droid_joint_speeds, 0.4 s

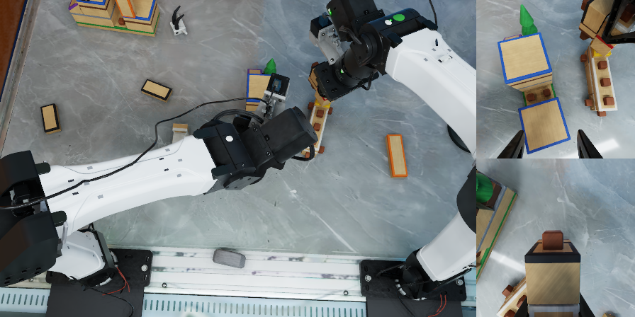R joints 25 105 86 -57 0 -4, 359 -131 114, 22 10 -97, 49 -87 2, 32. L joints -63 92 66 -33 -27 -37, 252 -6 133, 62 -20 -76, -30 -95 0, 49. Camera -30 42 792, 32 0 -95, 4 -100 1

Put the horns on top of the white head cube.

[0.00, 0.00, 0.00, 0.01, 0.01, 0.00, 0.48, 0.00, 0.00, 0.00, 0.00, 0.00, 0.00, 0.48]
